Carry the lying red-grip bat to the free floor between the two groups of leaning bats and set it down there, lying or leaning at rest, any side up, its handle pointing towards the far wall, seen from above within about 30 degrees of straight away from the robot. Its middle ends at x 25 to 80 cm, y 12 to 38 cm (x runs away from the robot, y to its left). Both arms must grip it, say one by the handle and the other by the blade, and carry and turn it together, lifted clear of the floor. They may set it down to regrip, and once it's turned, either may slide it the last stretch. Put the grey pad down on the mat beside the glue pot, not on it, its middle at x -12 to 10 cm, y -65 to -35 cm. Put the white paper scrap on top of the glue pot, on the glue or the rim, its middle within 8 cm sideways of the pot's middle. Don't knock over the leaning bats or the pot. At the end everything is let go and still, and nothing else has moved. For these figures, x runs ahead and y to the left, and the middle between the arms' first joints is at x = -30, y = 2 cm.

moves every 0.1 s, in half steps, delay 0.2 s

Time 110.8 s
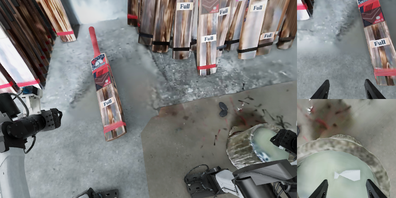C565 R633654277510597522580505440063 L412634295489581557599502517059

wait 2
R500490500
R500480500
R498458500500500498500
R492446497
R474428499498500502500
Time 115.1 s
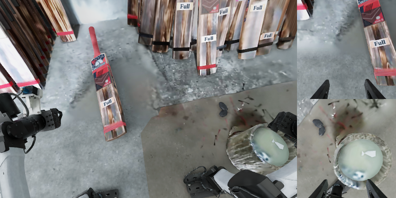C565 R616631284511597522580505440063 L412634295489581557599502517059

hold
hold
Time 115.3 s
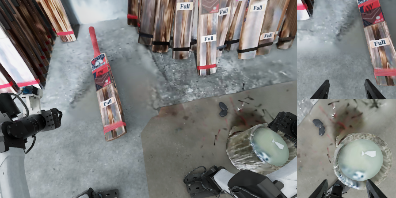C565 R616631284511597522580505440063 L412634295489581557599502517059

done
